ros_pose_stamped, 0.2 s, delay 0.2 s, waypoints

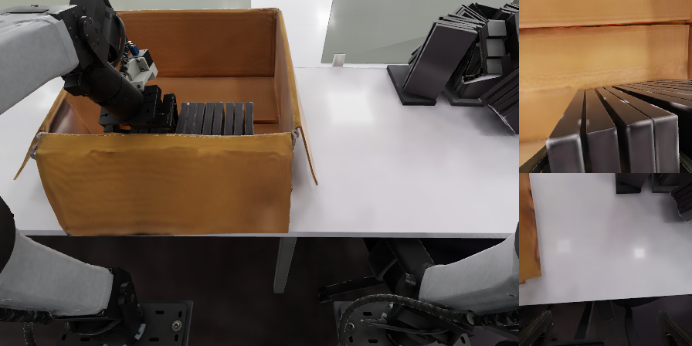R 272 -337 311, 46 -5 -89, -5 -100 4, 93. L 317 206 161, 34 -20 -92, -8 -98 19, 86. Camera -91 9 555, 61 0 -79, 0 -100 0
right_pose: {position: {x: 0.2716, y: -0.3368, z: 0.3107}, orientation: {x: 0.971, y: -0.018, z: 0.236, w: 0.023}}
right_gripper: {position: 0.0932}
left_pose: {position: {x: 0.3170, y: 0.2064, z: 0.1607}, orientation: {x: 0.979, y: -0.021, z: 0.175, w: 0.100}}
left_gripper: {position: 0.0856}

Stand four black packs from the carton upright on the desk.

right_pose: {position: {x: 0.2720, y: -0.3396, z: 0.3124}, orientation: {x: 0.971, y: 0.001, z: 0.238, w: 0.011}}
left_pose: {position: {x: 0.3188, y: 0.2124, z: 0.1692}, orientation: {x: 0.981, y: 0.009, z: 0.192, w: 0.001}}
left_gripper: {position: 0.0701}
